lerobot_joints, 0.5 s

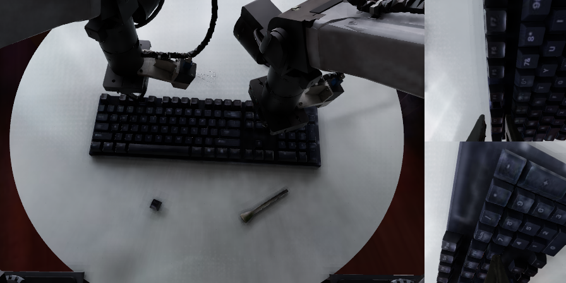R joints 33 113 80 -57 0 105, 301 -114 42, -1 0 -100, -95 -32 1, 0. L joints -26 123 97 -65 0 68, 364 137 49, -3 2 -100, -100 5 3, 23. Camera 59 -8 549, 38 0 -93, 1 -100 0
{"right_j1.pos": 33.2, "right_j2.pos": 113.4, "right_j3.pos": 79.7, "right_j4.pos": -56.8, "right_j5.pos": -0.3, "right_j6.pos": 104.5, "right_grip.pos": 0, "left_j1.pos": -25.6, "left_j2.pos": 123.5, "left_j3.pos": 96.7, "left_j4.pos": -65.2, "left_j5.pos": -0.1, "left_j6.pos": 67.5, "left_grip.pos": 25}

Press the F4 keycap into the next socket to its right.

{"right_j1.pos": 33.2, "right_j2.pos": 116.5, "right_j3.pos": 77.8, "right_j4.pos": -52.3, "right_j5.pos": -0.3, "right_j6.pos": 104.9, "right_grip.pos": 0, "left_j1.pos": -23.3, "left_j2.pos": 120.9, "left_j3.pos": 93.1, "left_j4.pos": -63.2, "left_j5.pos": 0.0, "left_j6.pos": 70.4, "left_grip.pos": 24}
